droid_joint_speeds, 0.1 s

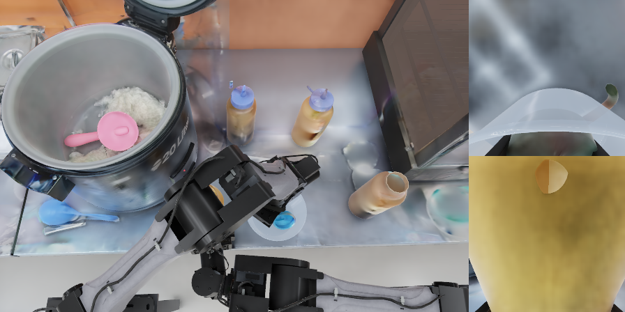R joints 82 176 85 80 74 11, 225 116 62, 99 11 -6, 11 -99 0, 74. L joints -56 149 94 -37 0 -109, 242 -39 36, -2 5 -100, 79 -61 -4, 57. Camera 36 70 885, 40 -3 -92, -3 -100 2

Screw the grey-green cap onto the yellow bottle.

[0.00, 0.00, 0.00, 0.00, 0.00, 0.00, 0.63, 0.02, -0.23, 0.07, -0.23, 0.00, 0.01, 0.84]
